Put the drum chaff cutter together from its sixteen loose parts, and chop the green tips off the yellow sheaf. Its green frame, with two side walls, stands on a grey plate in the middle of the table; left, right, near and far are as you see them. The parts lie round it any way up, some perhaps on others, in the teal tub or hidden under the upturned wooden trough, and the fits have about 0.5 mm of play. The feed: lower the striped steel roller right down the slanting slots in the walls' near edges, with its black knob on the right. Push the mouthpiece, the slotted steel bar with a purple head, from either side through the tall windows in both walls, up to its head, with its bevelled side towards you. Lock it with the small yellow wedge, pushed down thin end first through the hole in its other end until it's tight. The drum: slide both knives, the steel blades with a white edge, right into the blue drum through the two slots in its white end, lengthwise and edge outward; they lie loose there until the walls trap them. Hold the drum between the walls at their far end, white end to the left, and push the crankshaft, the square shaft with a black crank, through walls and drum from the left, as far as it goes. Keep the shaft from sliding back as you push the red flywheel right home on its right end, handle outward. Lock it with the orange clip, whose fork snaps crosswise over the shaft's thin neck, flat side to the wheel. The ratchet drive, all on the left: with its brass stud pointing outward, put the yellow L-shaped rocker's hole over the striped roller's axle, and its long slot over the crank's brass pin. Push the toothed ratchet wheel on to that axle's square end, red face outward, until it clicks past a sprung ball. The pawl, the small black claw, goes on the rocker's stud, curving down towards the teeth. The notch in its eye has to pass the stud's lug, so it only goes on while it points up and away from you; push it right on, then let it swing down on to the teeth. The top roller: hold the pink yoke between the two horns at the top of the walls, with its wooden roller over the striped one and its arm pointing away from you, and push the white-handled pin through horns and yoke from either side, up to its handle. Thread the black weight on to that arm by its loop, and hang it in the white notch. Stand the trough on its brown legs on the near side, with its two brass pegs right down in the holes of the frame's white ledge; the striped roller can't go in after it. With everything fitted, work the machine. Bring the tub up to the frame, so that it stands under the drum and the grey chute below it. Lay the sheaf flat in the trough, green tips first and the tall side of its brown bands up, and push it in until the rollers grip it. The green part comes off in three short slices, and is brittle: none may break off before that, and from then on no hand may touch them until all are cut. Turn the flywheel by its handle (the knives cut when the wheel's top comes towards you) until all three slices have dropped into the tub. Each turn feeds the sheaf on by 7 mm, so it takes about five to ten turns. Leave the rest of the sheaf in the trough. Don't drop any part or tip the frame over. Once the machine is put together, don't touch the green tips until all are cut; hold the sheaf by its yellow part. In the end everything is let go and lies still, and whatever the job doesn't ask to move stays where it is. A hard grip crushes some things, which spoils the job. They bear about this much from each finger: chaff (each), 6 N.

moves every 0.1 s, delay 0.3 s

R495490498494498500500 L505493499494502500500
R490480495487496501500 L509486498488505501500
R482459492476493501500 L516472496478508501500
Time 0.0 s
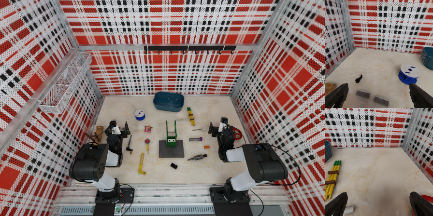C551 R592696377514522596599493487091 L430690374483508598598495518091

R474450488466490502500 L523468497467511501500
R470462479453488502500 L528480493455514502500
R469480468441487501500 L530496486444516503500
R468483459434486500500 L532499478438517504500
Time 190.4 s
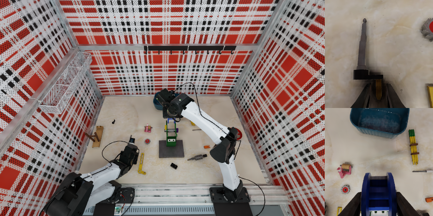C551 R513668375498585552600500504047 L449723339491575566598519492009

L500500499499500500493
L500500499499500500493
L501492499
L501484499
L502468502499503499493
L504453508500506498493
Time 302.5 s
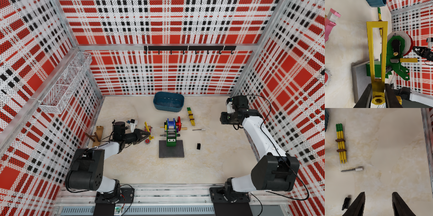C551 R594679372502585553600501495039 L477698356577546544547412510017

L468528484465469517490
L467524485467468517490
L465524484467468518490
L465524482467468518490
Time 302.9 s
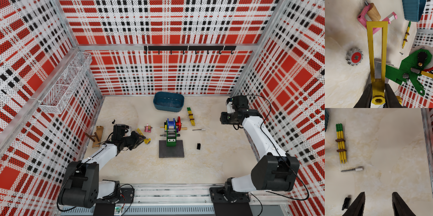C551 R594679372502585553600501495039 L470704352559568544552426543018

L464523481468467518490
L464525478467467519490
L464525476467467519490
L464523475467468519490
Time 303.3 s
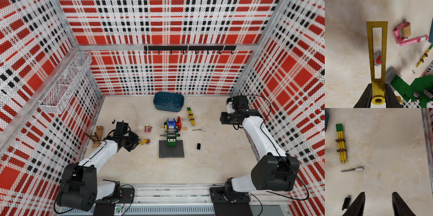C551 R594679372502585553600501495039 L462707350535586537547449573018

L467529476471471517490
L471535477475475516490
L478537480481482512490
L485534485488488508490
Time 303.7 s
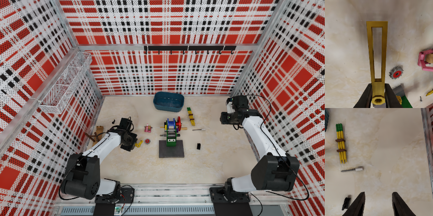C551 R594679372502585553600501495039 L455712347513597519530478593018

L489523489493493505490
L491517490495495504490
L492512491495496504490
L493512490494496504490
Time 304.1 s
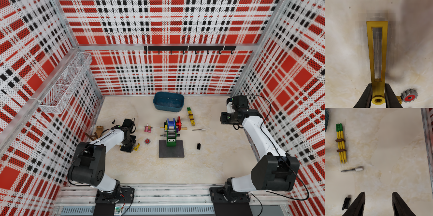C551 R594679372502585553600501495039 L451720344505599509520490597018

L492512489494496504490
L492512489493496504490
L494510489494497503490
L496506492496498502490
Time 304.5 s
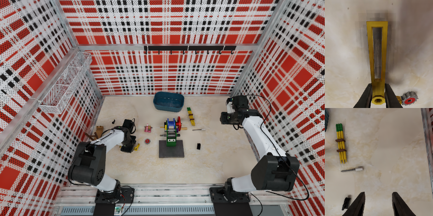C551 R594679372502585553600501495039 L451721344504599510519490598018

L497502494497499501490
L498501496
L499500497
hold
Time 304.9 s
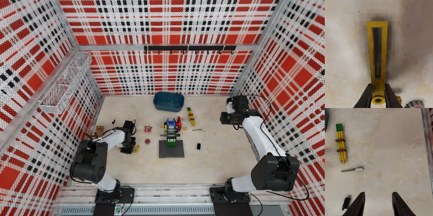C551 R594679372502585553600501495039 L450723342501600506517494598018

hold
hold
hold
L500502502
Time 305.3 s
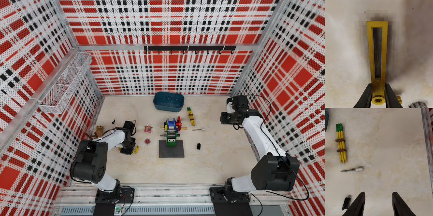C551 R594679372502585553600501495039 L449723341501600504517496598018

L500504502
L500507502
L501508503
L501506503
L501504503
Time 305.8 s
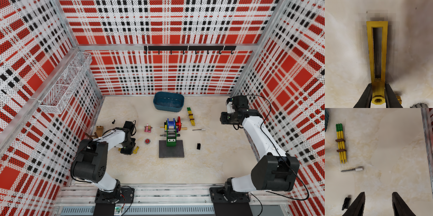C551 R594679372502585553600501495039 L449724341501600503517497599018

L500500500500500500490
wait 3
L500500500500500500520
L500500500500500500520
L500500500500500500516
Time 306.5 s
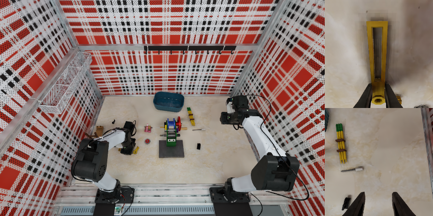C551 R594679372502585553600501495039 L449724341501600503517497599018

hold
hold
hold
hold
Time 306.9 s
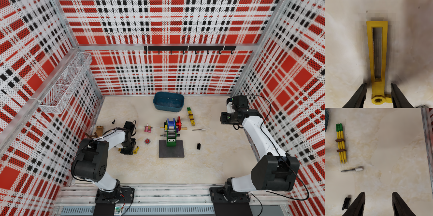C551 R594679372502585553600501495039 L449724341501600503517497599036

hold
L500492500
L500484500
L501466500500500500506
L501448504501500500506
L502450505501500500509
L501462501498500500506
L500486494496500500500
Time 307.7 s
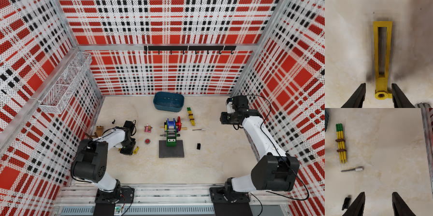C551 R594679372502585553600501495039 L449718341501600501517499599041

L500498493496500500500
L501504496
L501507498
L501509499
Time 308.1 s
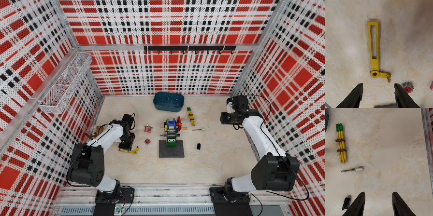C551 R594679372502585553600501495039 L449710342500600501517499599047

L502510499
L502507502
L502504503
L502502503
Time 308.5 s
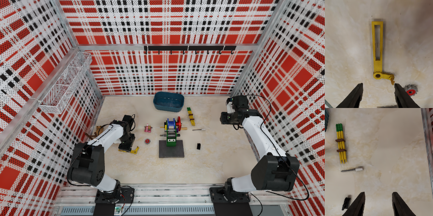C551 R594679372502585553600501495039 L449712341500600499517501599047

L502502502
L502502502
L502501501
L502501501
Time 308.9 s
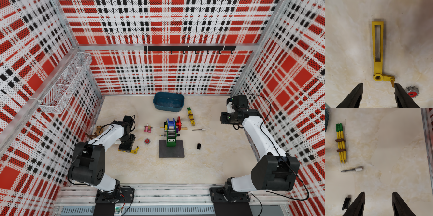C551 R594679372502585553600501495039 L449713341500600499517501599047

hold
hold
hold
hold
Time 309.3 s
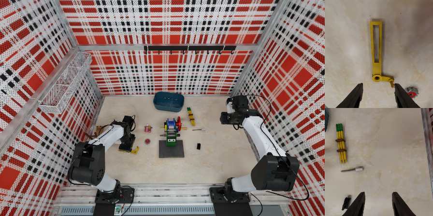C551 R594679372502585553600501495039 L449713342500600500517500599047

L500508499
L500515498
L500517498
L500516501
L501512504
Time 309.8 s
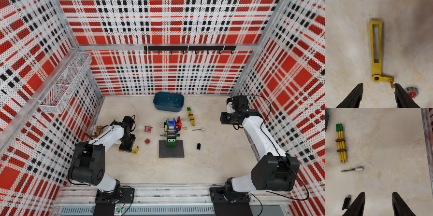C551 R594679372502585553600501495039 L449715341501600500517500599047

L501510504
L501509503
L500507503
L500507503
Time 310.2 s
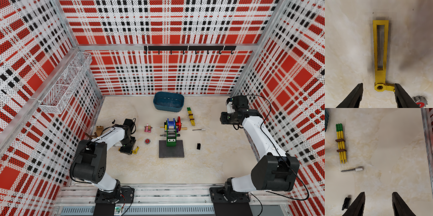C551 R594679372502585553600501495039 L449720340501600499517501599047

L500507502
L500508502
L500506501
L500504502
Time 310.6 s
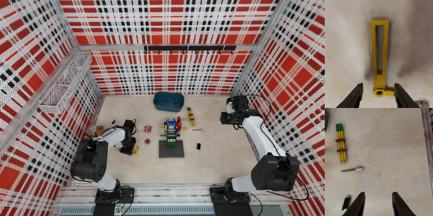C551 R594679372502585553600501495039 L449723340501600500517500599047

L501501502
hold
hold
L500502500
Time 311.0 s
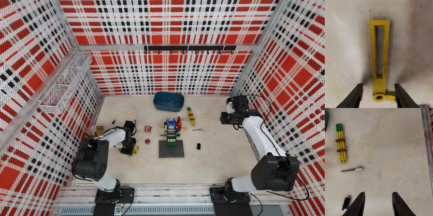C551 R594679372502585553600501495039 L450724341501600500517500599047

L499504500
L499504500
L500502500
hold
hold
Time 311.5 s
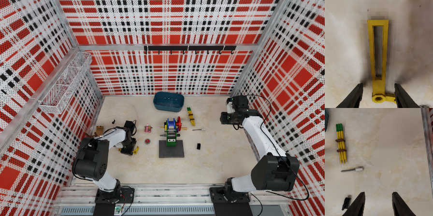C551 R594679372502585553600501495039 L450724341501600500517500599047

hold
L500500500500500500461
L500500500500500500461
L500500501500500500478
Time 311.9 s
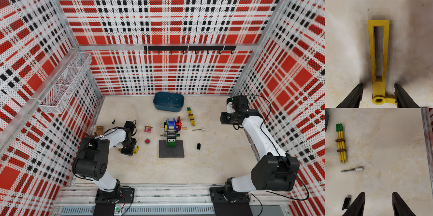C551 R594679372502585553600501495039 L450725341501600500517500599047

L500500500500500500491
L500500500500500500491
L500500500500500500491
hold
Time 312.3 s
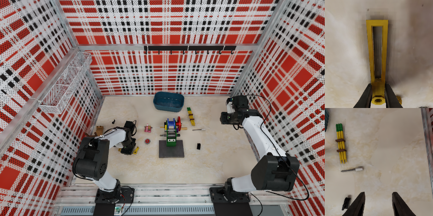C551 R594679372502585553600501495039 L450725340501600499517500599018

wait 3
L499491501
L499483501
L502467502503501497490
L505452506506502494490
L511447510513504485490
L516451511518507479490
L520462509520511475490
L525470510522514474490
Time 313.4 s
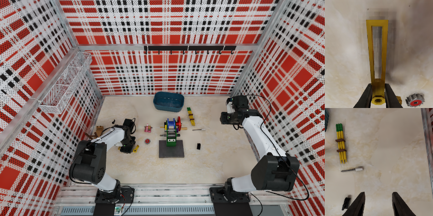C551 R594679372502585553600501495039 L451715343506600506517493598018

L527475512525517474490
L529475517528518474490
L529472521532520475490
L529470523534521476490
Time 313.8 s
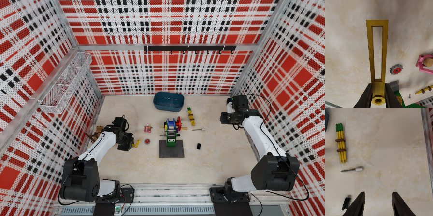C551 R594679372502585553600501495039 L456706344530593521520472594018

L529470524536521477490
L528469523538522478490
L528468523539523480490
L527466523541523481490
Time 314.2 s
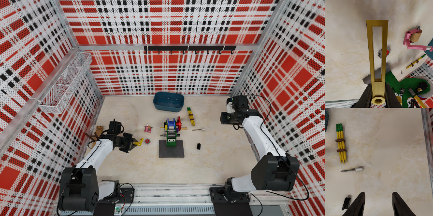C551 R594679372502585553600501495039 L462703347555577534523447582018

L526468523542524482490
L525470520543524483490
L525470519544525485490
L525468517546525486490
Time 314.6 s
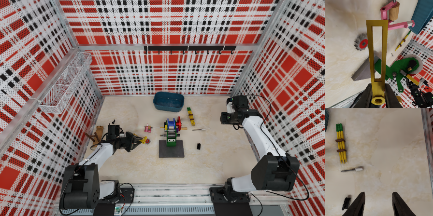C551 R594679372502585553600501495039 L471700351576551540523421557018

L524467516548525487490
L524469514549525488490
L524470511549526490490
L524471509550526491490
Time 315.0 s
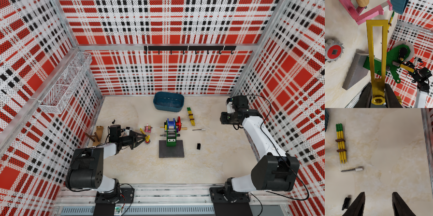C551 R594678372502585553600501495039 L476700356588531537519407532018

L523471510551526493490
L522475509552526494490
L523481506549524495490
L524488503546522496490
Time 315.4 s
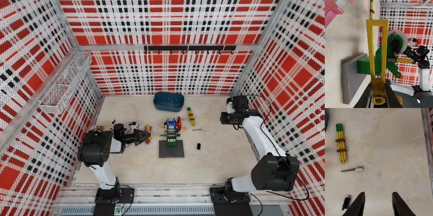C551 R594678372502585553600501495039 L483700360597511524512401499018

L522489499536516497490
L519487497527510498490
L512485497519505499490
L506488499515503499490
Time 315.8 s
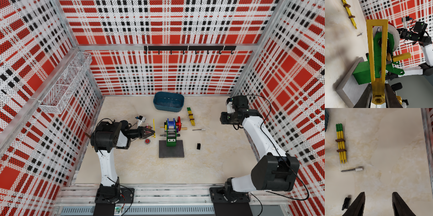C551 R594678372502585553600501495039 L490699362600501505503407464018

L503489501512502499490
L501489502511501499490
L501489502511501499490
L501489501511501499490
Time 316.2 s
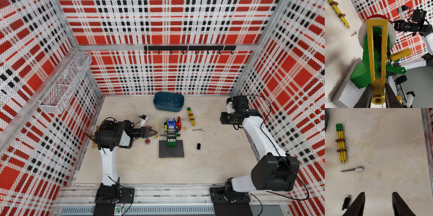C551 R594678372502585553600501495039 L492699361600501502502409459018

L501490501510501499490
L501492500507501499490
L501494500505501500490
L501497500
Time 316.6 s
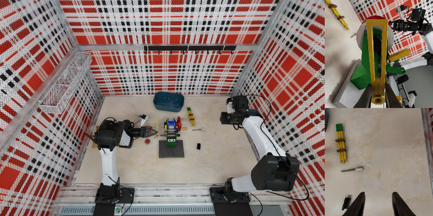C551 R594678372502585553600501495039 L492697362600500502501411454018

L501498500
hold
hold
hold
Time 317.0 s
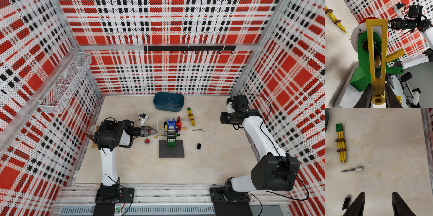C551 R594678372502585553600501495039 L493696362600500501500414449018

hold
hold
hold
hold
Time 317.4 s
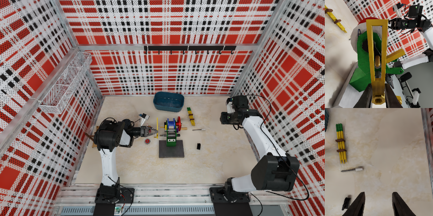C551 R594678372502585553600501495039 L493696362600500501501413450018

L503499500500501500490
L505499499500503501490
L507499499500504501490
L508500499500505501490
L505502499499504501490
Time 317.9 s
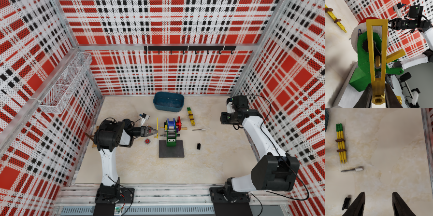C551 R594678372502585553600501495039 L494695362600501499500413450018

L502504498498503501490
L500504498
L499502498
L499502499
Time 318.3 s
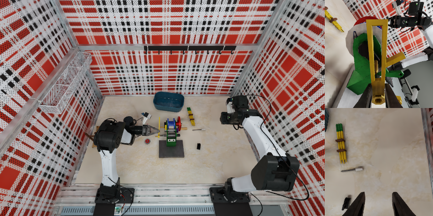C551 R594678372502585553600501495039 L495695362600501496499414450018

hold
hold
hold
hold
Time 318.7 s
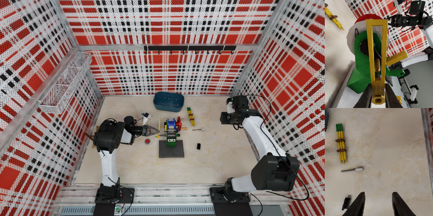C551 R594678372502585553600501495039 L495696362600502495499413450018

hold
hold
L499500501
L498501502500498500490
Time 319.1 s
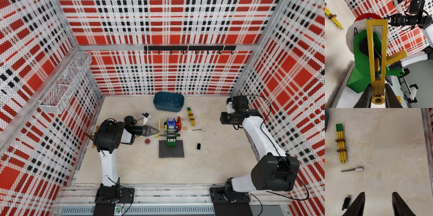C551 R594678372502585553600501495039 L495696362600502495499413450018

L499501502
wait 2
L499501501
L499501501
L499502501
L499502501
L499502501
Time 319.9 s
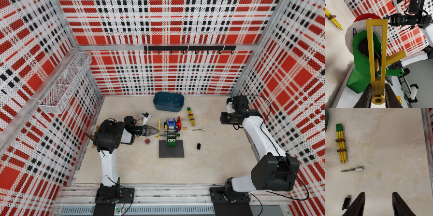C551 R594678372502585553600501495039 L495695362600502495499414449018

L499503500
L499503500
L499503499
L499503499
